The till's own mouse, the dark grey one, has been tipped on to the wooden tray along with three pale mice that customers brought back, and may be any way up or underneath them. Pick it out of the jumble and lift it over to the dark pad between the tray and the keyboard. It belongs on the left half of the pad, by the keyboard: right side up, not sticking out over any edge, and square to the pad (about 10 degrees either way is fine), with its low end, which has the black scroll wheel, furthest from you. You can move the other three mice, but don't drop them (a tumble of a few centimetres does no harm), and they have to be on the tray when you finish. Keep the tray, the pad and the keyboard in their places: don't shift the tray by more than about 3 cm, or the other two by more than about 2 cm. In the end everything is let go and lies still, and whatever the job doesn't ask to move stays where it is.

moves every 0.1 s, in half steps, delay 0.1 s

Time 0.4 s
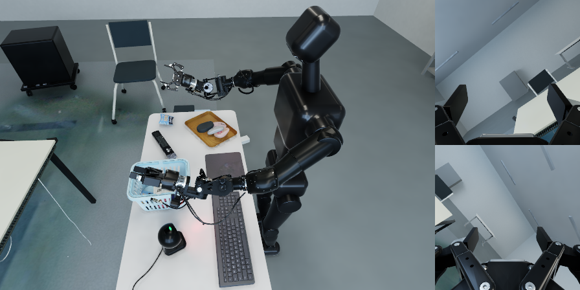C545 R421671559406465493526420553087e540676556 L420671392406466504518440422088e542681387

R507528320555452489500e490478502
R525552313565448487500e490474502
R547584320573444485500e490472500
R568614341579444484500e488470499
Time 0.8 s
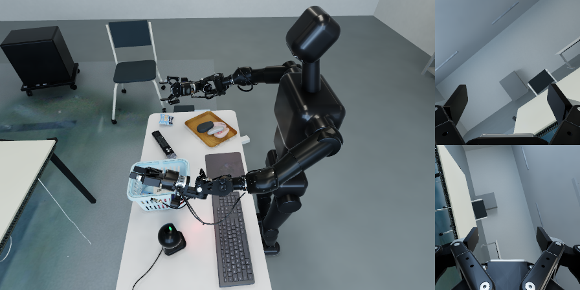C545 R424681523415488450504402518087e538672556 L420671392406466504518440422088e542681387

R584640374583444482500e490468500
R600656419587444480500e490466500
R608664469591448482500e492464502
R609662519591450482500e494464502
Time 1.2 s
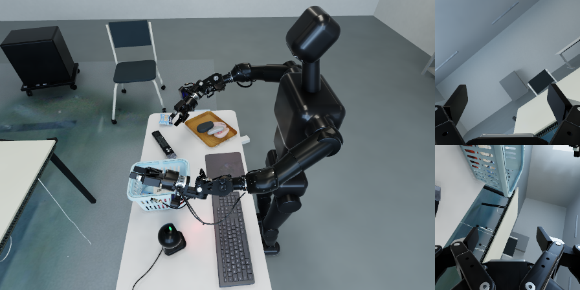C545 R443713501443540428495411454087e536666556 L420671392406466504518440422088e542681387

R605648565591454482500e494466500
R595624601587458484500e496466502
R584596624581462486500e496468502
R568568637577466488500e498470502
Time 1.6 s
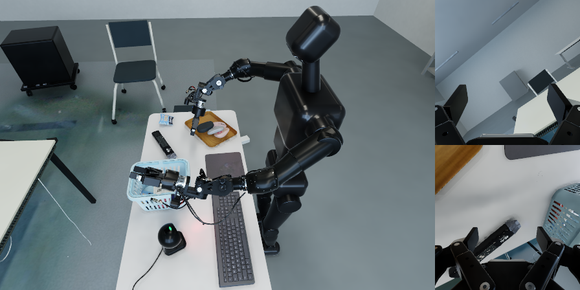C545 R464744517471586458509459409087e535659556 L420671392406466504518440422088e542681387

R554542637569470489500e498474500
R540522622557474491500e500478502
R529508602546480494500e500482502
R518500575534486496500e500484502
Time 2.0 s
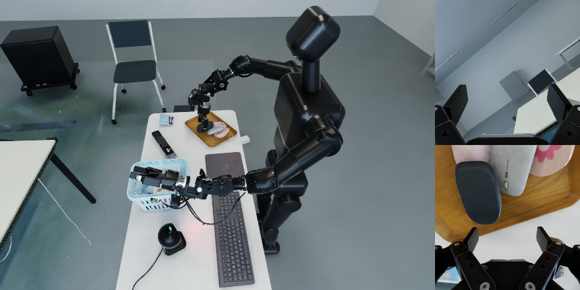C545 R474753542483598495526500403087e534655556 L420671392406466504518440422088e542681387

R512496543518492497500e500490500
R505498512506496498500e500496500
hold
hold
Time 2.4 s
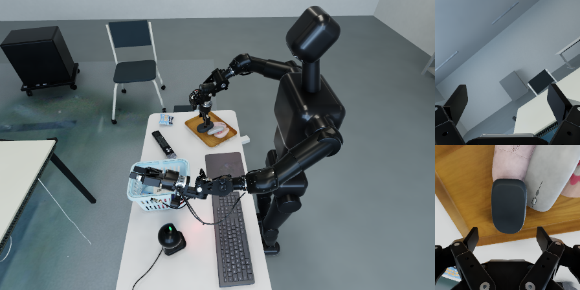C545 R476753553484598511532515406087e534653556 L420671392406466504518440422088e542681387

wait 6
R498524502502500498500
R496546504504502498500
R494554508
R494548508
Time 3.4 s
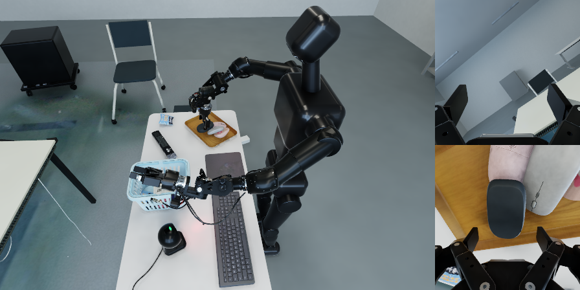C545 R476758553486598511533516407087e533657553 L420671392406466504518440422088e542681387

R494542510
R493540512e492536466
R496524510502502500460e493520474
R494504504504500500460
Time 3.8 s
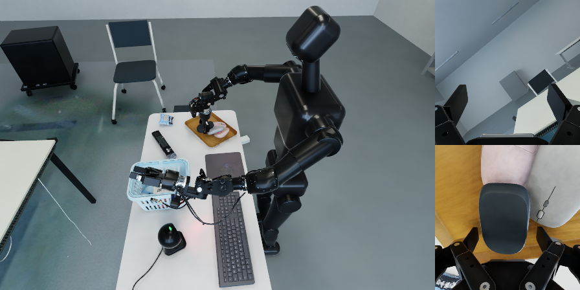C545 R476766554486598511532515406087e532664549 L420671392406466504518440422088e542681387

R494498502502500500460
R494496506500502502460
R494496506500502502460
R494498506502502502460
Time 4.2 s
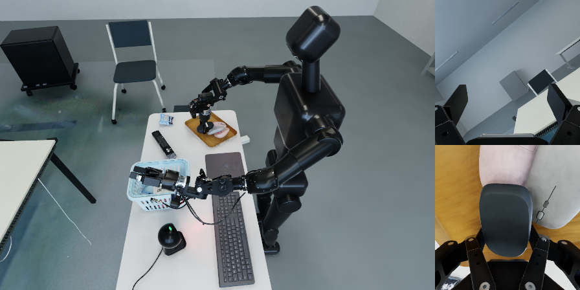C545 R476767554487598512532516407065e531664547 L420671392406466504518440422088e542681387

R498478498
R504456492
R507430484
R507416484
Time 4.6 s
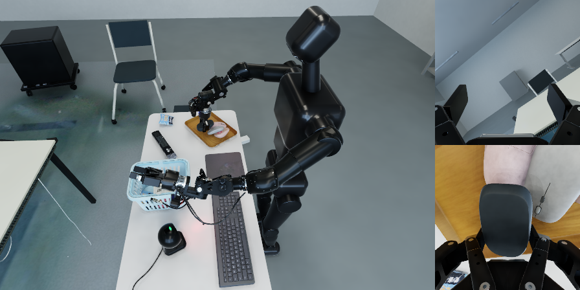C545 R476761553487598514531517407065e532659549 L420671392406466504518440422088e542681387

R503426488
R500442492
R502470496e500468498
R500490496e498482492
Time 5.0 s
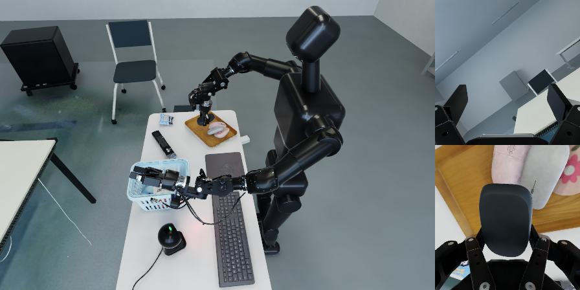C545 R477749552486598514531517406065e533649554 L420671392406466504518440422088e542681387

R502498496
R502500490
R502502494
R502502494
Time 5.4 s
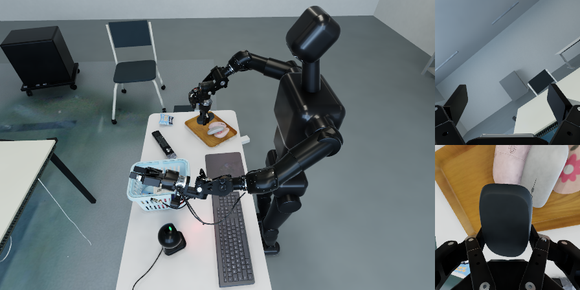C545 R477748552486598514531517407065e533647553 L420671392406466504518440422088e542681387

R502502496
hold
hold
hold
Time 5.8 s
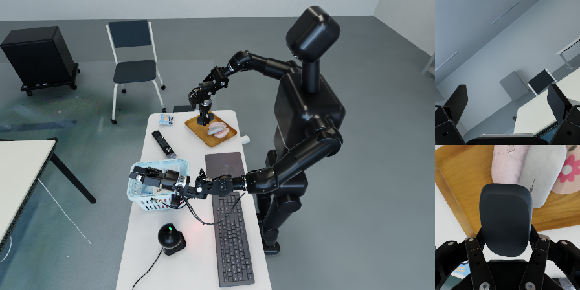C545 R477748551486598513531517407065e533647553 L420671392406466504518440422088e542681387

R504490494 L521510513508504494500
R507480488 L543520526515508489500
R511472479498500500490 L570534537525516481500
R518472469 L586544544533520474500
R524472457488500497490e506458496 L594548551537524470500
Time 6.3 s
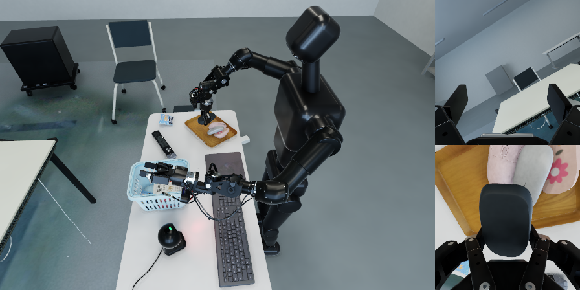C545 R479745547487598513532517407065e534643553 L430675399403475508506452413088e552687377

R526472451480500495490e508458498 L594548553540526468500
R522470453478502497490 L588546548540526466500
R527474447476502495490 L584542546542526466500
R530478449472502495490 L582538546542526468500
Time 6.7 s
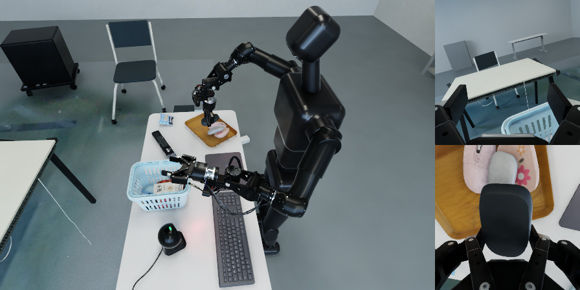C545 R485740537490600499532503405065e535637554 L448684410403494522480482404088e566692368

R531478447470504495490 L580538544540526468500
R530478451470504493490e513482513 L576538542540524466500
R529478447468502492490e510484508 L574536542542524466500
R526480449468502492490 L574536544542526466500
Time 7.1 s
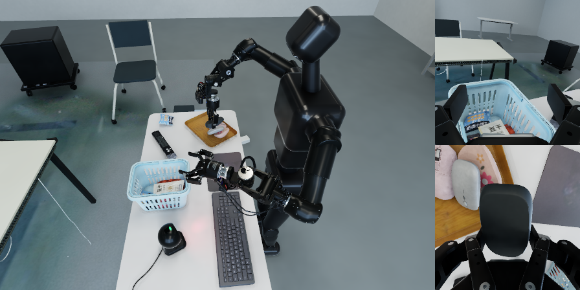C545 R491736527495598480530483406065e538635558 L462690419408507538463515408088e575694364

R529482447466504492490 L572536541542524466500
R532484451466504490490 L570536539542524466500
R534486452466504490490 L572536541542526466500
R532486451468504490490e507508512 L572536541540524466500
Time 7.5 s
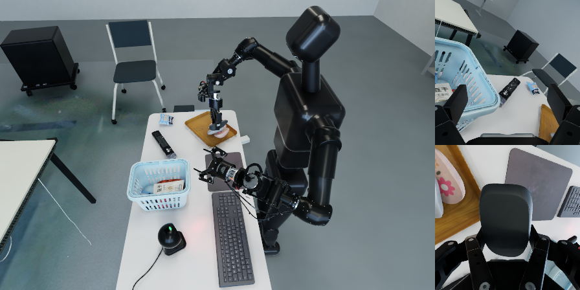C545 R498731514500589455527456414065e540635562 L479697431422513561455557431088e584695363

R532486451468504490490e506510510 L570538541540524466500
R532486449468504490490 L572538545542524466500
R532486449466504490490 L574538548544524466500
R534486450466502490490 L578540552544524464500
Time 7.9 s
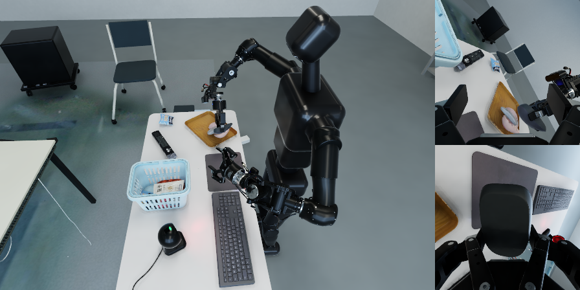C545 R504728503504576435521436426065e542638564 L494704440438508578462584461088e590696363

R534488450468502490490 L580542554542524464500e512506505
R535488448470504491490 L583540560542524466500e506506506
R535488448470504491490e511544523 L583542560540524468500
R535488448472502493490e513550523 L583540564537522470500
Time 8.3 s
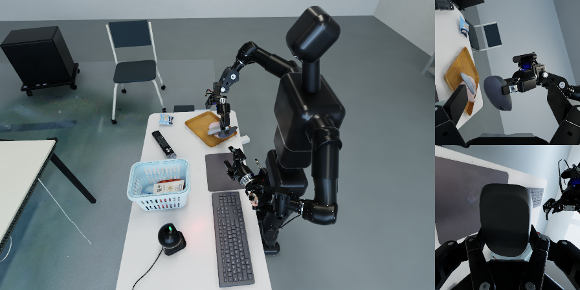C545 R511724491507559419517420443065e542643566 L511711452454496589480598495088e593699366

R536492454476504491490 L583538568535520470500
R532494459480502491490 L577536574523514481500e509524530
R528490461482502493490 L570534577510506490500e515520529
R522494469488500495490e510532510 L547520566
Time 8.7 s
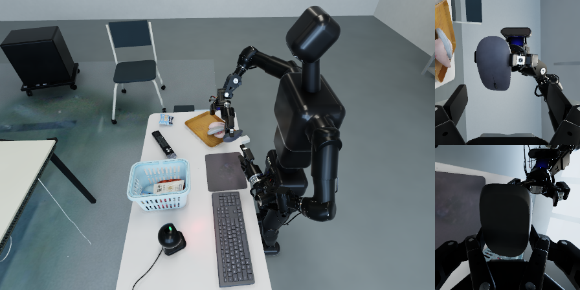C545 R517722482508545411512411456065e543650569 L528719466463484592497599516088e595704372

R517494477492500498490e513534513 L527508555
R510500490 L510500533
R506504500 L505498512
hold
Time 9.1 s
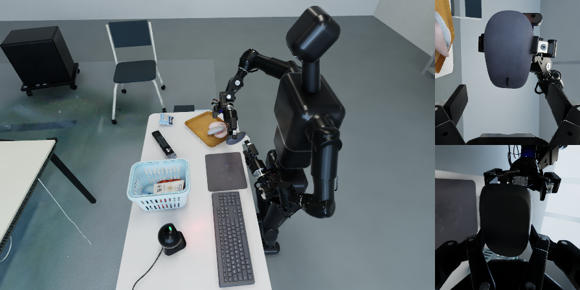C545 R520721477508540409511409461065e545655570 L533721475464484592499599517088e597707377

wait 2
L493496524
L484490545
L482484551
Re510516508 L482486545
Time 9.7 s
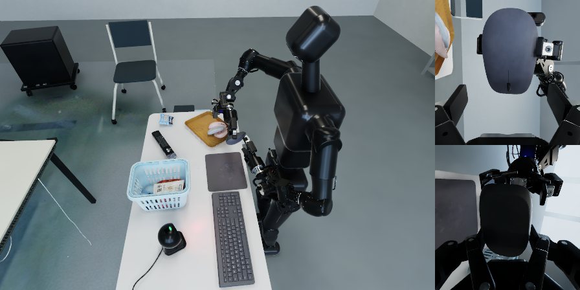C545 R520721477508540409510409461065e545655570 L531720481463484592499599516088e595709380

Re512520509 L484490541
R502504502 L484490539
L491492524502500502460
L496496508502500502460e488500499
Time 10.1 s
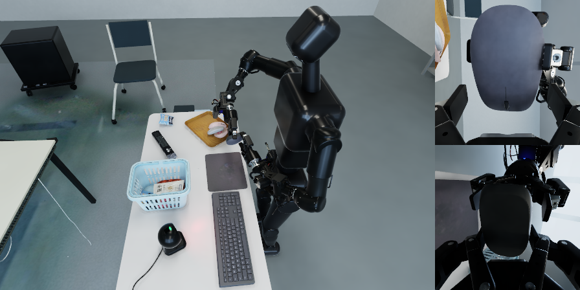C545 R520722478508540409510409461065e546657571 L528719488463484592499599517082e592711385

L500500500500500500460e492498494
L500500500500500500460
L500500500500500500460
L500500500500500500460
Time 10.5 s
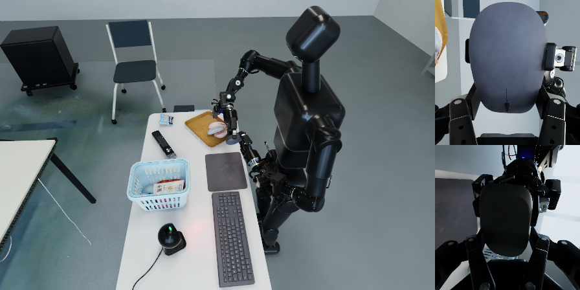C545 R519721477508540409510408461064e546657571 L527718489463483591498598517061e591711386

R500500502500500500518
R500500502500500500518
R500500500500500500515
hold
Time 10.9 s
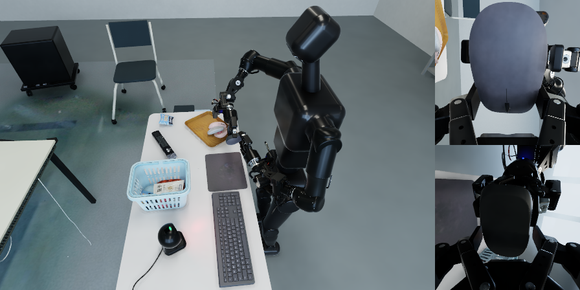C545 R520721477508540409511409461079e546657571 L527718489463483591498598517061e591711386

hold
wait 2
R497492522
R496482542
R489474564500504502500
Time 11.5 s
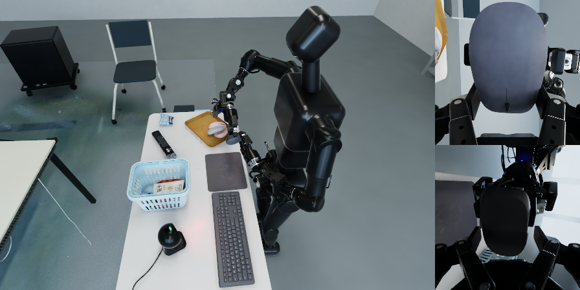C545 R520720480509539408510408462081e548656573 L527718489463483591498598517061e591711386

R484470575500508504500e546484536
R480466585500524510500e578478552
R484466591497538514500
R500472574498532510500 Le490496494
